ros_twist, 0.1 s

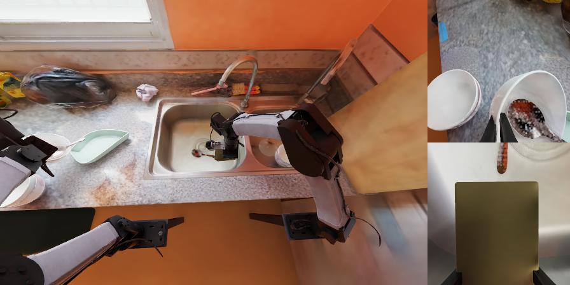R 319 -50 90, -1 -9 -100, 99 -13 0, 57. L 234 616 323, 24 78 -58, 92 -38 -13, 5. Camera 62 56 741, 44 -4 -90, -4 -100 2

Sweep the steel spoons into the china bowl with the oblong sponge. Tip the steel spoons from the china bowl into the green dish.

right_twist: {linear: {x: 0.000, y: 0.000, z: 0.000}, angular: {x: 0.00, y: 0.00, z: 0.00}}
right_gripper: {position: 0.016}
left_twist: {linear: {x: 0.000, y: 0.000, z: 0.000}, angular: {x: 0.00, y: 0.00, z: 0.00}}
left_gripper: {position: 0.000}
